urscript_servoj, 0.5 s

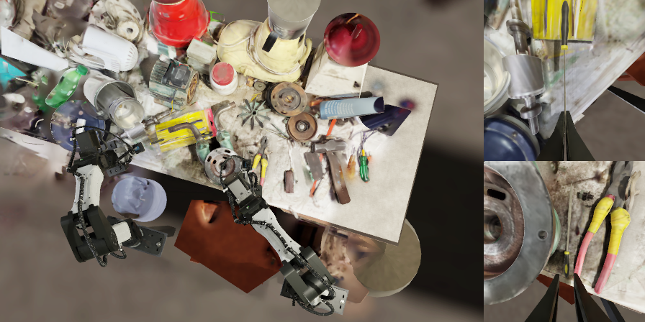R joints 55 108 67 -29 8 36, 258 11 36, 32 20 -93, 30 -95 -10, 21. L joints 35 84 41 -33 19 86, 249 420 39, 37 -14 -92, -76 -61 -21, 2. Camera 153 -19 1449, 13 4 -99, 29 -96 0
servoj([0.9525, 1.8853, 1.1700, -0.4981, 0.1433, 0.6335]) # right
rq_move(199) # right
servoj([0.6159, 1.4687, 0.7135, -0.5805, 0.3316, 1.5081]) # left
rq_move(250) # left

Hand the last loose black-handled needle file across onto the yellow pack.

servoj([0.9531, 1.8871, 1.1677, -0.4767, 0.1457, 0.6420]) # right
servoj([0.5824, 1.4611, 0.6908, -0.5552, 0.3212, 1.4561]) # left
rq_move(255) # left
